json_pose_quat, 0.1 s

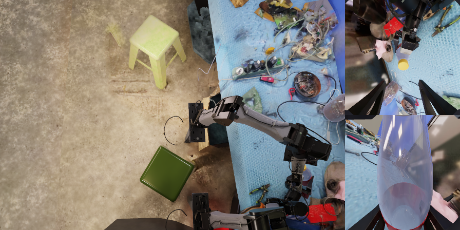R 483 -51 91, 62 78 -8, 68 -48 56, 60. L 402 12 243, 45 -32 -83, -82 22 -53, 70. Camera -133 -22 1290, 1 22 -97, 100 -2 0
{"right": {"position": [0.483, -0.051, 0.091], "rotation": [0.103, -0.538, -0.499, -0.671], "gripper": 0.060}, "left": {"position": [0.402, 0.012, 0.243], "rotation": [0.094, -0.560, 0.776, -0.275], "gripper": 0.070}}

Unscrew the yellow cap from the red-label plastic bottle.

{"right": {"position": [0.483, -0.051, 0.092], "rotation": [0.103, -0.537, -0.500, -0.672], "gripper": 0.053}, "left": {"position": [0.401, 0.012, 0.242]}}
